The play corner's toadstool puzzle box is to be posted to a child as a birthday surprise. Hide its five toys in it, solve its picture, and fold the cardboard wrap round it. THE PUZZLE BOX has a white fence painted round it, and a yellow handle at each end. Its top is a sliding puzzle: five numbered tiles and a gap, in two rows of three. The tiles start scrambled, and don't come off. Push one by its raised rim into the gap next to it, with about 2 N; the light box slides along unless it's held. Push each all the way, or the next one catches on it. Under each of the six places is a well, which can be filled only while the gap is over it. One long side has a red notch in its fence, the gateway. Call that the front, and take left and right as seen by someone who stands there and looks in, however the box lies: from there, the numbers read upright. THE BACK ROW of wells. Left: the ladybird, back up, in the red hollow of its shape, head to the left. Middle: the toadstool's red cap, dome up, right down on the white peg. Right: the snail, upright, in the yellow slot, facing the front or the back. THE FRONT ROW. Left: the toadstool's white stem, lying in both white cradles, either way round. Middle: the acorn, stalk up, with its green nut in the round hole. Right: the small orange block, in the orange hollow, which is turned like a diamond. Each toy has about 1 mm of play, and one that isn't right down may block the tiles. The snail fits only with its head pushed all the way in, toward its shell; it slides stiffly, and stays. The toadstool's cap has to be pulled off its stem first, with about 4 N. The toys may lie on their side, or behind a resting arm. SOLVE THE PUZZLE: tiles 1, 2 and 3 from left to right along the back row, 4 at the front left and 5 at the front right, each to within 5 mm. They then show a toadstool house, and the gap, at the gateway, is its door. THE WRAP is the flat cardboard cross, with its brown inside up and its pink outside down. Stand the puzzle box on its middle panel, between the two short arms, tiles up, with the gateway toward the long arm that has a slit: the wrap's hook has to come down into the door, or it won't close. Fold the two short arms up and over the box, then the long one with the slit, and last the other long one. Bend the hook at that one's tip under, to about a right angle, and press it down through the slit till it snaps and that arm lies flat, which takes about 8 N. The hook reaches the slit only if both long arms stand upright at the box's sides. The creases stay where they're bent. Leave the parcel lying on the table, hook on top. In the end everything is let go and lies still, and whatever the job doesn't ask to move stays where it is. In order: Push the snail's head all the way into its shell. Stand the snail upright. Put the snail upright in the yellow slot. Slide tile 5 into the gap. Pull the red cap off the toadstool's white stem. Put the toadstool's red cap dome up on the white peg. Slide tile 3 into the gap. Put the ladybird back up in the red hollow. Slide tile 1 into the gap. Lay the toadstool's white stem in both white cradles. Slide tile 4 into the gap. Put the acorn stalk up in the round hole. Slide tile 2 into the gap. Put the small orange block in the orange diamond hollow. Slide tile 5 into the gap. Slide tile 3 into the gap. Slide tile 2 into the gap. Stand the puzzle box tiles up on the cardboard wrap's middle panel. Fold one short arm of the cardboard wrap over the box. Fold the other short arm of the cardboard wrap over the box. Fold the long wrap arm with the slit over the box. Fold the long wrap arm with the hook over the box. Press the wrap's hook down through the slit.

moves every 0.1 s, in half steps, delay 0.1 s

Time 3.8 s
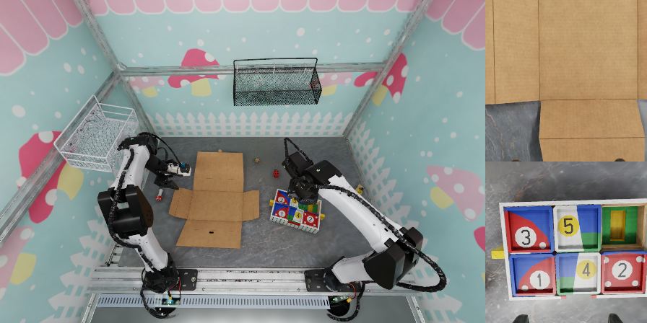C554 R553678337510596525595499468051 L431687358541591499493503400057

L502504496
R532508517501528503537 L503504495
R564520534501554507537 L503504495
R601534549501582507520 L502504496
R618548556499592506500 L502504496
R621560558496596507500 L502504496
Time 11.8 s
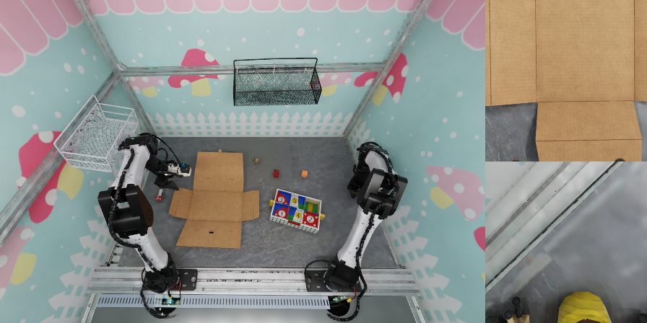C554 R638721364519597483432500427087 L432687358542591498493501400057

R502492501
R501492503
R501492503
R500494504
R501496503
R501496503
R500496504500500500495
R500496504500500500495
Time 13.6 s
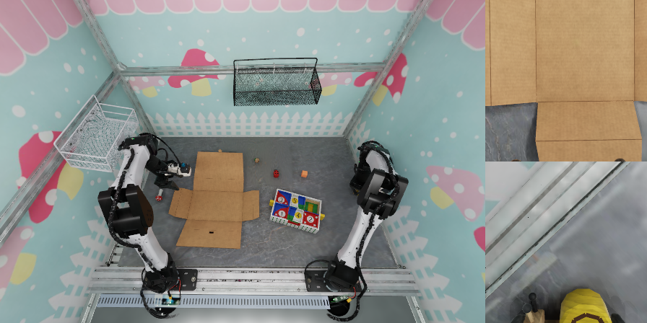C554 R639720365520597483432501427049 L432687358542591498493501400057

R498504499499500502490
R497504501499500502490
R497504501499500502490
R497504501499500502495
R498506499499500502495
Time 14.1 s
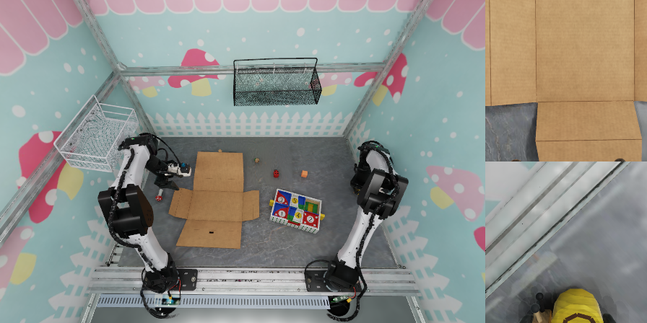C554 R639720365520597483432501427043 L432687358542591498493501400057

R498506499499500502495
R498506499499500502505
R498506499
R498506499
R498506499
R498506499
R498506499
R498506499
R497506501
R498506499
R498506499
R497506501
R498506499
R498506499
R498506499
R498506499
R498506499
R498506499
R498506499
R498506499
R498506499
R497506501
R497504501
R498504499
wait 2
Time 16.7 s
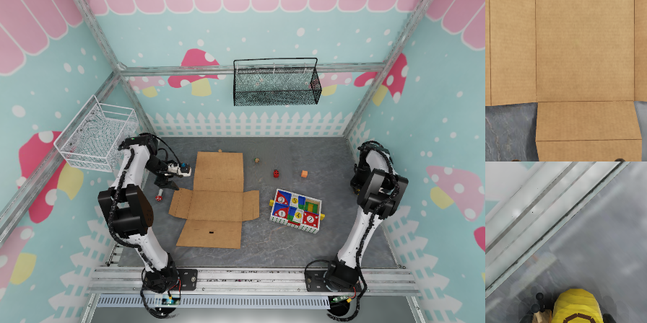C554 R639720364519597483432501427043 L432687358542591498493501400057

R486474501500490500500
R474446502500480500500
R433448503503458499500
R396450503506438497500
R388462501509440496500
R408474512512450495500
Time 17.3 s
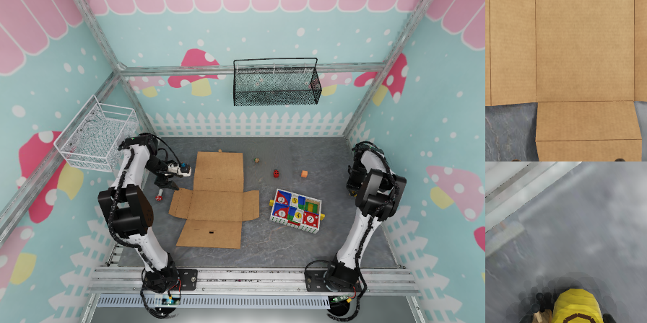C554 R625717361521596484451496413043 L432687358542591498493501400057

R453492516514472494500
R484508509512486495500
R498504508509494496500
R501496512509496496500
R501494512509498496500
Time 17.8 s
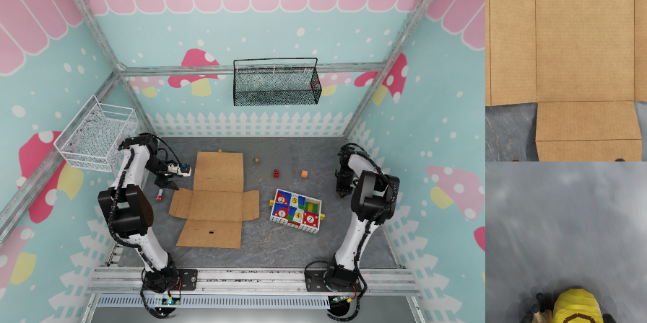C554 R618720361522597487462496407043 L432687358542591498493501400057

R499496511509498496500
R500496509509498496500
R500496509509498496500
R500496509506498497500
R500496509506498497500
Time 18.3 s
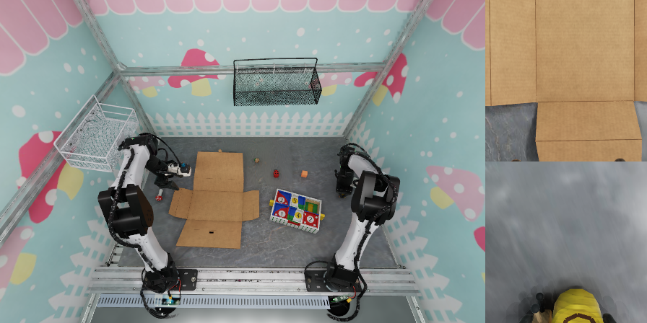C554 R618720361522597488463497407043 L432687358542591498493501400057

R500496509506498497500
R499496511506500497500
R499496511506500497500
R501496512506500497500
R501496512506498497500
R501496512506498497500
R499496511506498497500
R501496512506500497500
R501496512506500497500
R501496512506500497500
R501496512506498497500
R499496511506498497500
R502496510506500497500
R502496510506500497500
R502496508506500497500
R501496507506500497500
R501496507506500497500
R501496507506500497500
R501496507506500497500
R501496507506500497500
R501496507506500497500
R503496506506500497515
R503496506504500497515
R502494505504500497510
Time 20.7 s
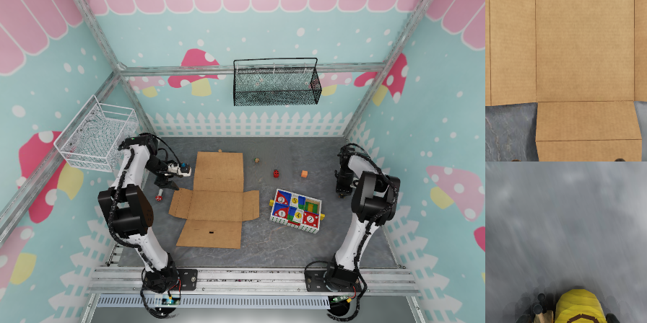C554 R619721362523597491463500407057 L432687358542591498493501400057

R502492501
R501492498
R500492496
R498492495
R498492495
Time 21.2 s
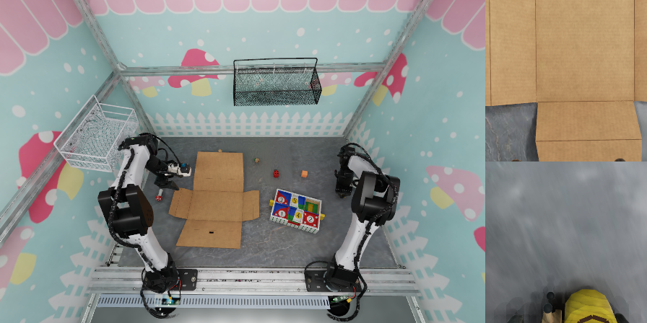C554 R619721363524597492463501407057 L432687358542591498493501400057

R498492490496500500500
R496492486493500501500
R492470482491500500500
R488450480490500502500
R480428491494498506500
R474410506502496510500
R476416510517492536500
R477432506526490562500
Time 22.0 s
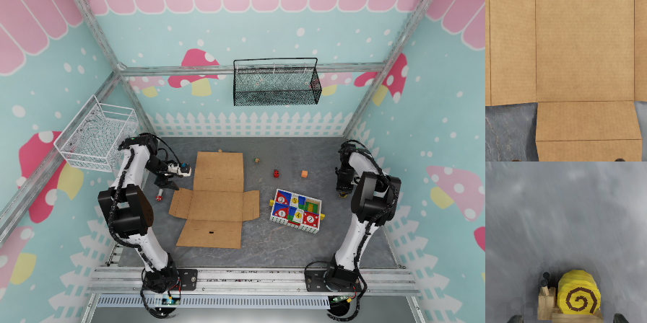C554 R616712363520598492465499407057 L432687358542591498493501400057

R490446493530490580500
R506450489533494588500
R514456491529496572500
R515464497526498557500
R497480501516496538500
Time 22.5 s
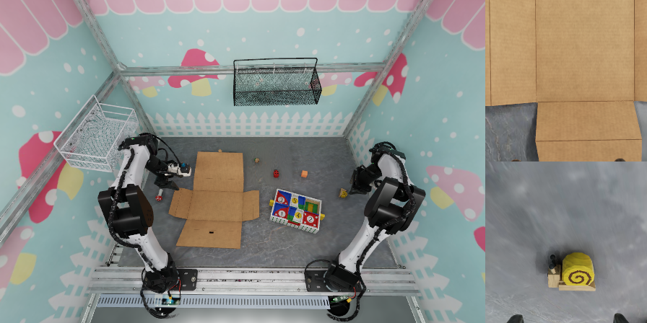C554 R624705360481598510461502408057 L432687358542591498493501400057

R482494504508494527500
R475498505501494519500
R479498505501494514500
R484498505500496513500
R486498506499496511500
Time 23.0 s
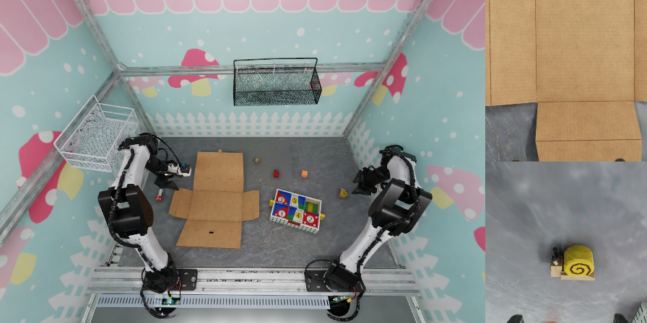C554 R624704360474596513462502408057 L432687358542591498493501400057

R486498504499498511500
R488498505500498509500
R486498504500498509500
R486498504500498509500
R488498505500498509500
R488498505500498509500
R486498504500498509500
R486498504500498509500
R486498504500498509500
R488498505500498509500
R488498505500498509500
R489500503500498509500
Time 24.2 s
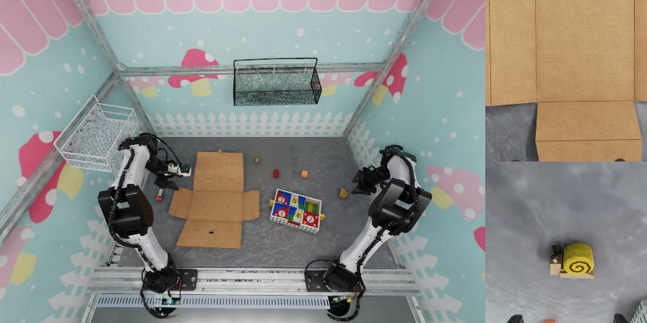C554 R623704360472595513462501408057 L432687358542591498493501400057

R491500504501498507500
R491500504499498506500
R492500502499498506500
R492500502499498506500
R492498502499498506500
R492500502499498506500
R494500503500498504500
R493528512505504503514
R492550519508510502514
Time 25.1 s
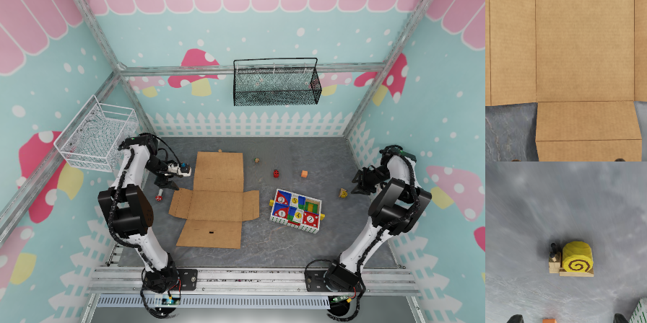C554 R623704360472595513462502408064 L432687358542591498493501400057

R491556520508512502508
R490548519506510501500
R490534522508506502500
R486532513505504503500
R486526509503504504500
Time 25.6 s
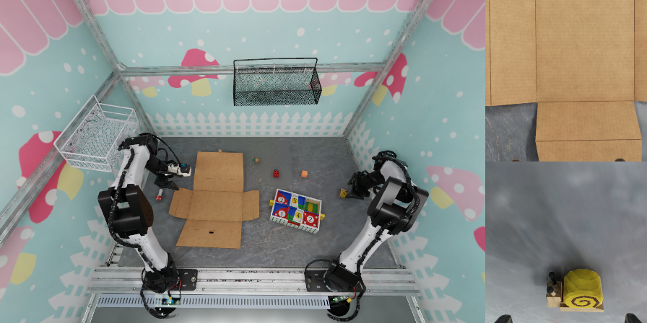C554 R621714361473595515458503409071 L432687358542591498493501400057

R486524506
R486520506500502504500
R485520503
R487516502499502506500
R487520500499502506500
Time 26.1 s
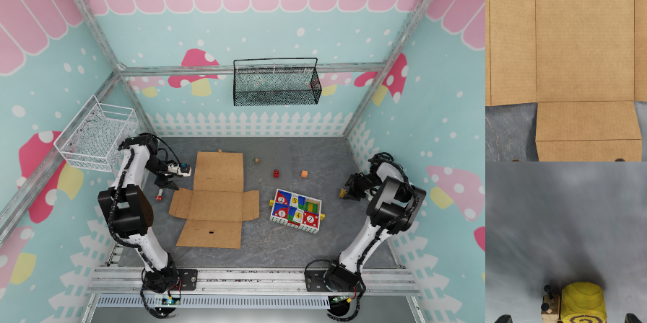C554 R620717362473595516458503409071 L432687358542591498493501400057

R487522500496502507500
R486522497496500507500
R485520499496500507500
R488518498496500507500
R488516498496500507500
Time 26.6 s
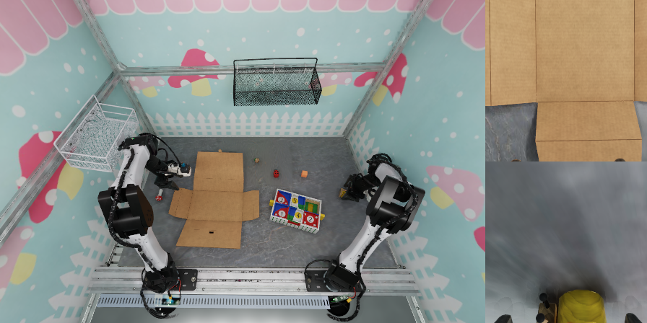C554 R619719361473595515458503409071 L432687358542591498493501400057

R489514499496502507500
R489512499499502506500
R489510499499502506500
R489510499499502506500
R489508499499500506500
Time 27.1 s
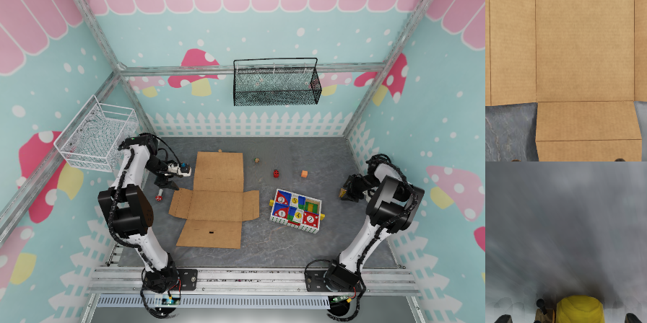C554 R619720361472595515458502409071 L432687358542591498493501400057

R489508499499500506500
R489508499499500506500
R489508499499500506500
R489508499499500506500
R492508498
R494506499
R496504498
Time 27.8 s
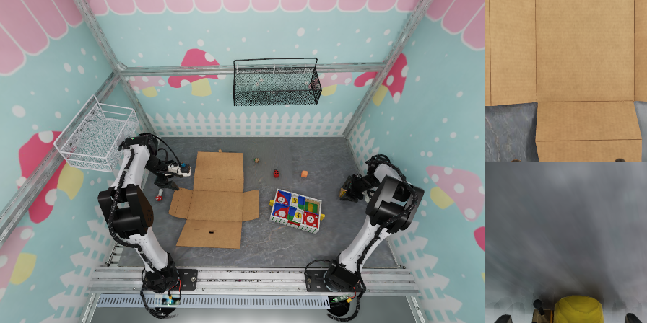C554 R618720361470594515458501409071 L432687358542591498493501400057

R496502498
R496502498
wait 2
R498502499497502501495
R498502499497502501495
R498502499497502501490
R501500498499500502490
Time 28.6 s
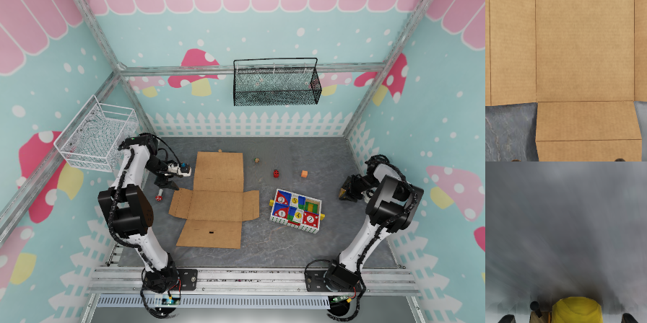C554 R618721361470594515458501409064 L432687358542591498493501400057

R501500498500500500490
R501500498500500500490
R501500498500500500490
R501500498500500500490
R501500498500500500490
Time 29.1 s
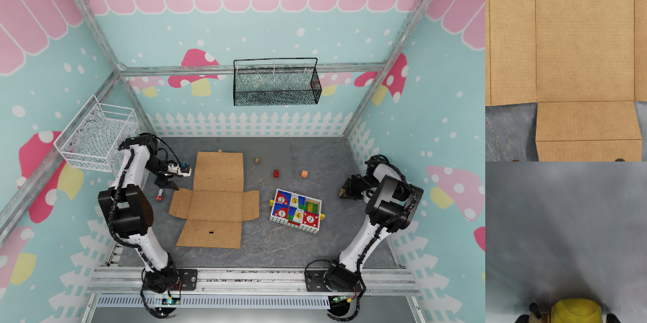C554 R617721361470594515458501409045 L432687358542591498493501400057

R501498498500500500490
R501498498500500500490
R501500498500500500495
R501500498500500500495
R501500498500500500495
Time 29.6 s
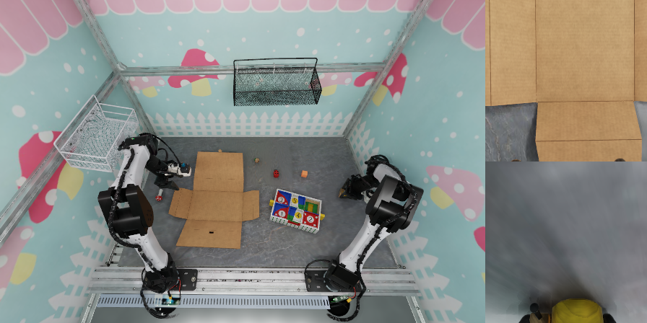C554 R617721361470594515458501409043 L432687358542591498493501400057

R501498498500500500505
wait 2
R516476491492496482500
R529452484482492466500
R554446492478484431500
R577444509478476402500
R582444521480472385500
R587440528484472378500
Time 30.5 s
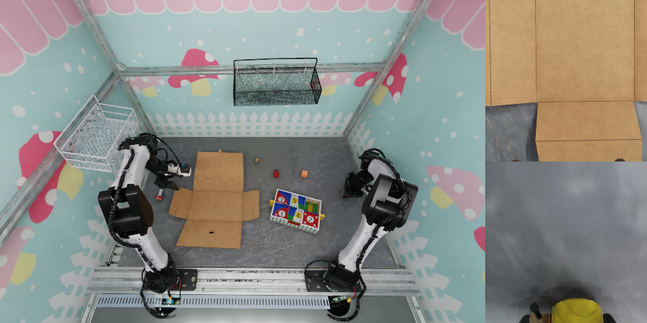C554 R621719361501600499470499405043 L432687358542591498493501400057

R590434535489476376500
R594432532491480373500
R588432527493486374500
R582428528495488373500
R574436528498494381500
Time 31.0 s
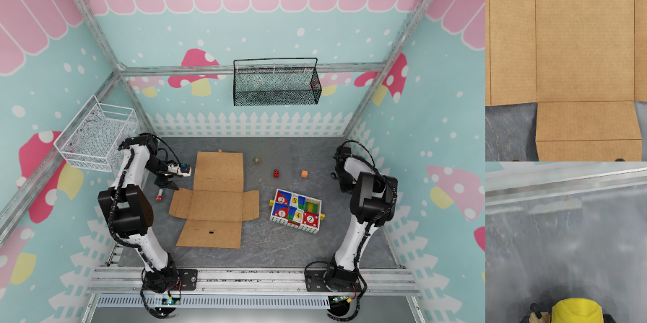C554 R629716365562578496491503400043 L432687358542591498493501400057

R563446527499498388500
R551470518497500408500
R539484512498502427500
R528490508502502449500
R520494509504504466500
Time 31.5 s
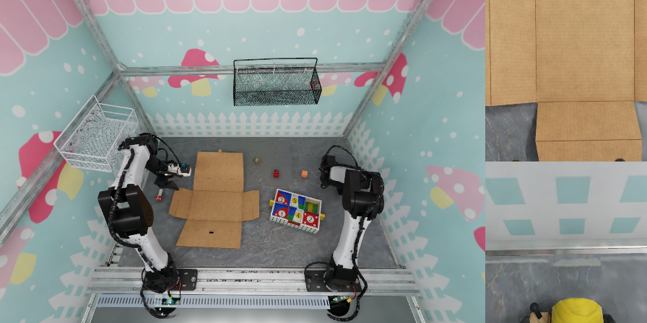C554 R636719367590544497498499400043 L432687358542591498493501400057

R514490508504504475500
R511488506504504480500
R507490504502502483500
R506492501500502487500
R506492501499502488500
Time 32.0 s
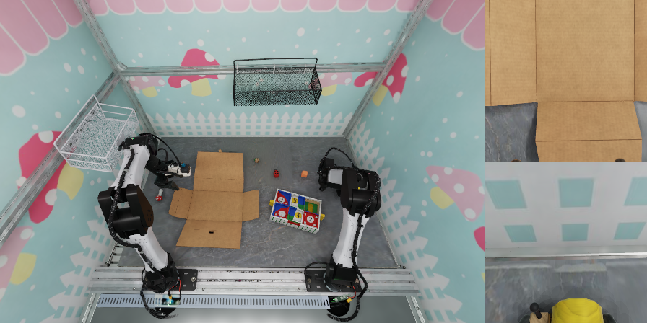C554 R637720367592539498497500400043 L432687358542591498493501400057

R506492501499502488500
R506492501499502488500
R504492500501502489500
R504492500501504489500
R504492500500504491500
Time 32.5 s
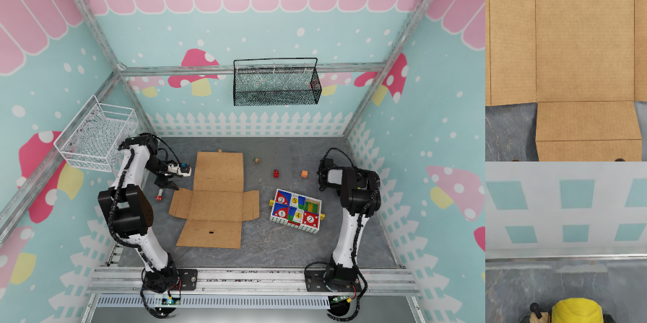C554 R637720368592538498498500400043 L432687358542591498493501400057

R504492500500502491500
R504492500500502491500
R504492500500502491500
R504492500500502491500
R504492500500502491500
R504492500500502491500
R504492500500502491500
R504492500500502491500
R504492500500502491500
R503492499499502493500
R503492499501502494500
R503492499
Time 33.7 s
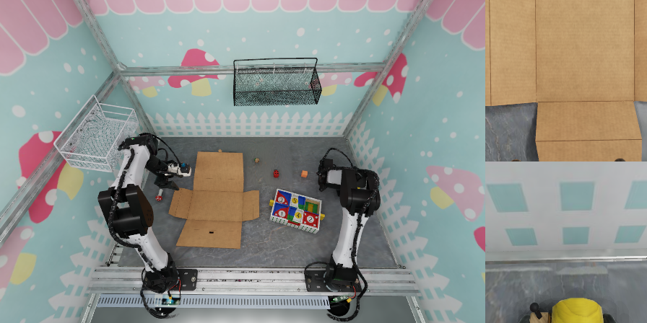C554 R637720368593536497497500400043 L432687358542591498493501400057

R503492499
R503492499
R503492499
R503492499
R503492499
R503492499
R501492498
R501494498
R500496500498502499515
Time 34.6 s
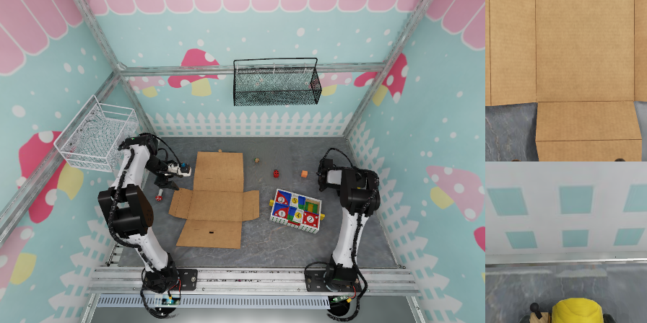C554 R637719368594535497497500400043 L432687358542591498493501400057

R500498500498500499515
R500498500500500500510
R501496503
R499494502
R499494502
R499494502
R499496502
R499496497500502500500
R499498493497502501500
R483482489
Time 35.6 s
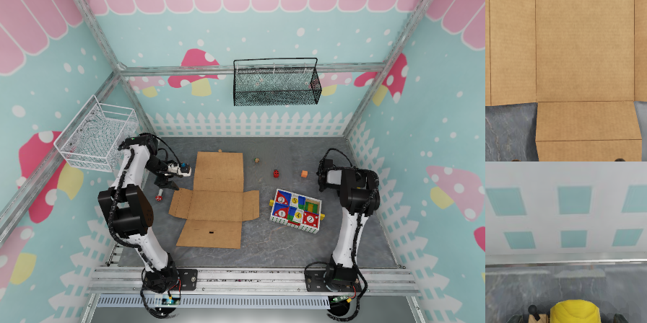C554 R637720367594534496496499400057 L432687358542591498493501400057

R469468486495504502500
R452456492493500505500
R444444502491496509500
R461452502470484531500
R477464497448474554500
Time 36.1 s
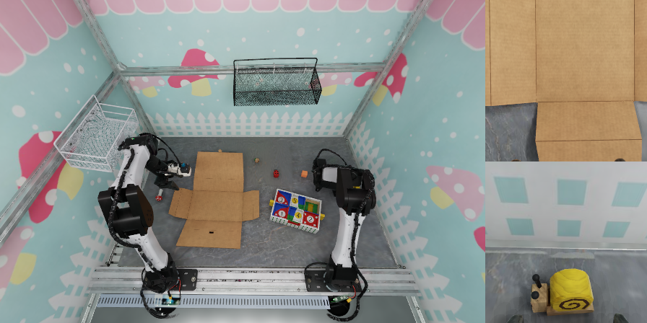C554 R629717367593536496500490400057 L432687358542591498493501400057

R490466493433462575500
R498470492427454586500
R496472491431440590500
R488474493437426593500
R481472497449412591500
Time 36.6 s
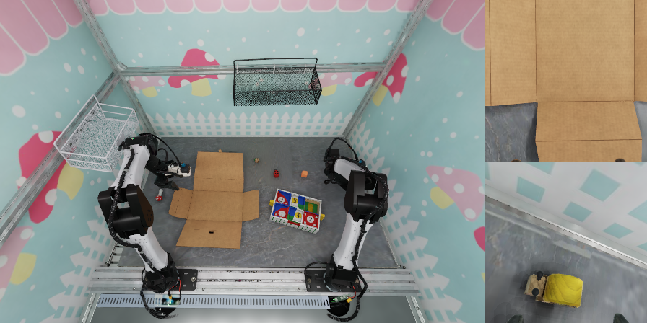C554 R632712365571570493534457416057 L432687358542591498493501400057

R479466505464402589500
R477460508481392583500
R479452514496386580500
R479446514512384570500
R480440516526382562500
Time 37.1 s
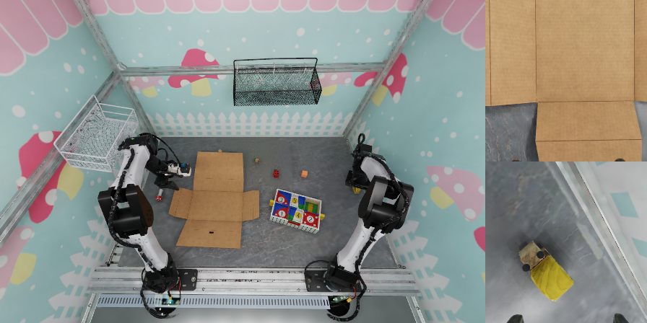C554 R635710362531595504587473458057 L432687358542591498493501400057

R488442510531404548500
R496444507531428535500
R491448513528452524500
R482450522523468517500
R477452526521480511500
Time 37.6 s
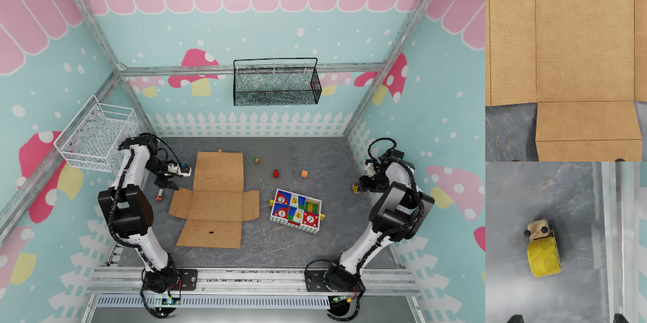C554 R639708358508598517599494491057 L432687358542591498493501400057

R478454524519486510500
R479458523518490509500
R480458521518492509500
R482458520518494509500
R482458520518494509500
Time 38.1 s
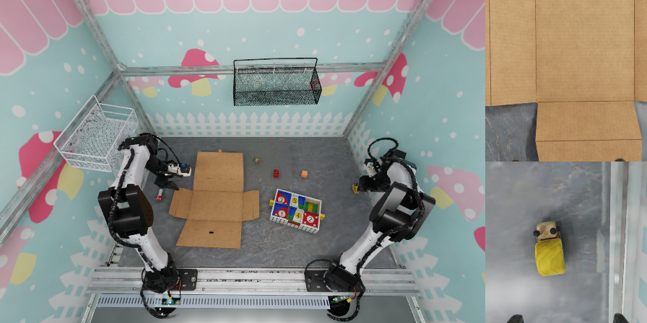C554 R639708359506598519600495495057 L432687358542591498493501400057

R482458520516496508500
R482458520516496508500
R482458520516496508500
R485458519517496507500
R484458521517496507500
R484458521517496507500
R485458519517496507500
R484458521517496507500
R484458521517496507500
R485458519517496507500
R484458521517496507500
R484458521517496507500
R484458521517496507500
R484458521517496507500
R484458521517496507500
R485460519517496507500
R488466514512496507500
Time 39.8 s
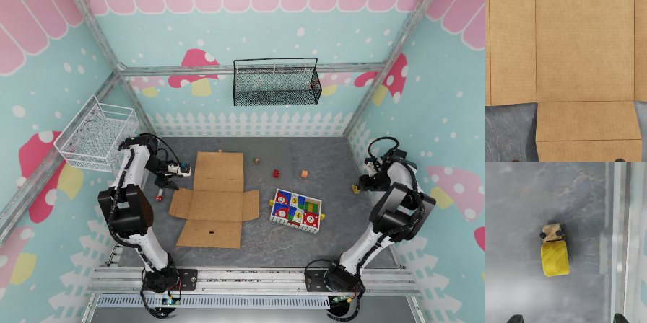C554 R638705360504597523600496495057 L432687358542591498493501400057

R491482509508498506500
R494496503503498506500
R493500501
R493502501
R495502502
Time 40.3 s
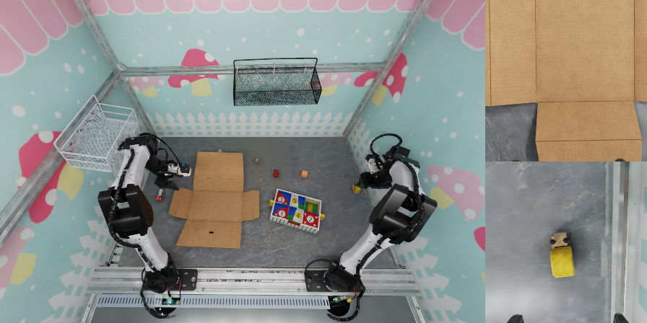C554 R637702362503597525600498496057 L432687358542591498493501400057

R495500502
hold
R497522519502484501495
R496538534505474498495
R496548541505468498490
R496562541504476502490
R496566532500484504492
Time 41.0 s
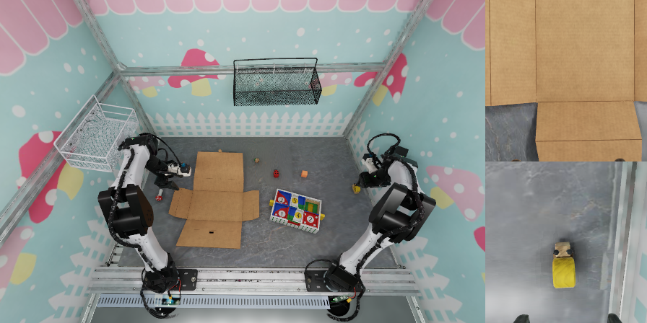C554 R636705365502596527600496507045 L432687358542591498493501400057

R498560526500492504500
R499546520501494503500
R496544516
R494546511499498506500
R493554505496498507500
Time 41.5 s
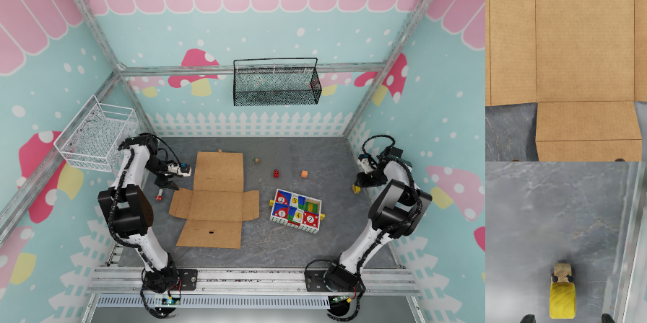C554 R637709368502596529599494510042 L432687358542591498493501400057

R490554502494500508500
R489554499494500508500
R488554498494498508500
R488554496494500508500
R488556493493500510500
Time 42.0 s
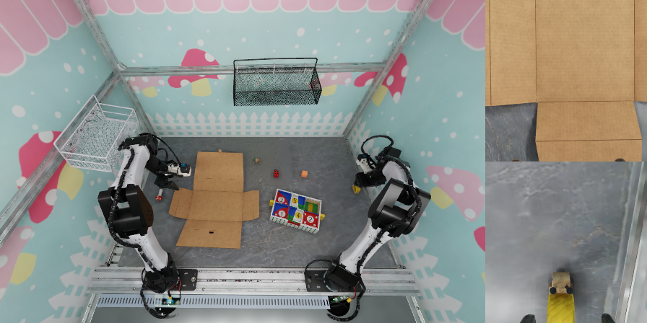C554 R637711369502596529599495511042 L432687358542591498493501400057

R488552493493500510500
R488548496494500508500
R488544496494500508500
R489544494494500508500
R489544494494500508500
R489544494494500508500
R489542494494500508500
R489542494494500508500
R489542494494500508500
R489544494494500508500
R489544494494500508500
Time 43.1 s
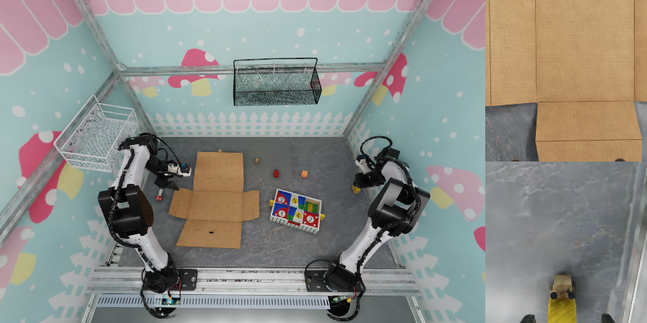C554 R637713369502596528599495511042 L432687358542591498493501400057

R489538494494500508500
R491528495496500507500
R491524495497500505500
R491524495497500505500
R491524495497500505500
R491524495497500505500
R491524495497500505500
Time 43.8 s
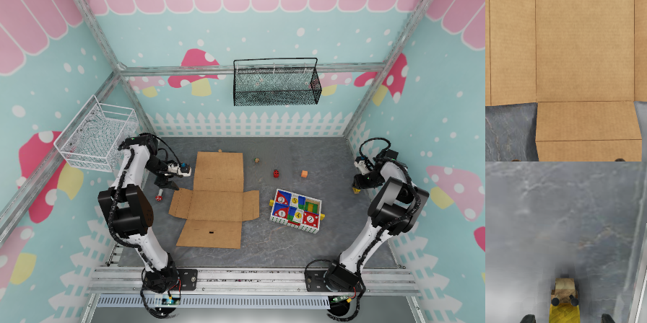C554 R637715369500596527599496511042 L432687358542591498493501400057

R493520496
R494518499
R494518499
R494518499
R495518497
R495518497
R495516497
R496512498
